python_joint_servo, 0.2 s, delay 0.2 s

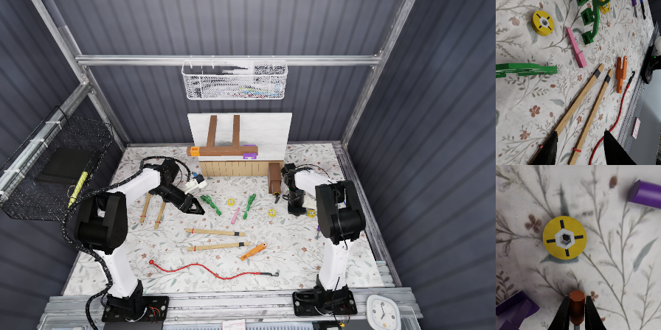R joints 11 112 72 -53 10 112, 331 -270 18, -3 -18 -98, -98 18 0, 13. L joints -11 109 77 -61 46 32, 305 122 99, -18 -69 -70, -60 -49 63, 40. Camera -131 -53 891, 64 -2 -77, -2 -100 0
right.servo_j([0.194, 1.952, 1.250, -0.933, 0.169, 1.951])
right.gripper.move(0.013)
left.servo_j([-0.194, 1.906, 1.343, -1.065, 0.795, 0.553])
left.gripper.move(0.040)

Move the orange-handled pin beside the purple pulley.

right.servo_j([0.189, 1.954, 1.250, -0.930, 0.162, 1.946])
right.gripper.move(0.029)
left.gripper.move(0.041)
